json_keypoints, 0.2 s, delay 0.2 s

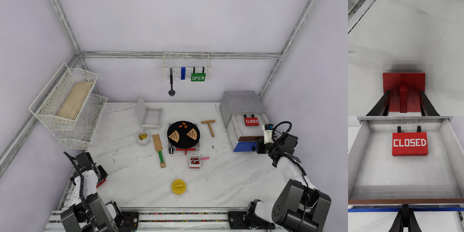R 342 -409 134, 78 2 -63, 3 -100 0, 8. L 179 434 32, 24 24 -94, 71 -71 0, 37. Camera -126 54 890, 65 -1 -76, 0 -100 1
{"right": {"points": [248.7, -411.6, 208.8, 341.9, -394.8, 133.7, 342.8, -422.9, 133.8]}, "left": {"points": [149.7, 405.5, 144.7, 199.1, 414.1, 32.1, 159.0, 454.2, 31.8]}}

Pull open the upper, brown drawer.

{"right": {"points": [242.4, -410.0, 209.4, 333.6, -396.3, 132.0, 334.3, -417.3, 132.0]}, "left": {"points": [149.7, 405.5, 144.8, 199.1, 414.2, 32.1, 159.1, 454.2, 31.9]}}
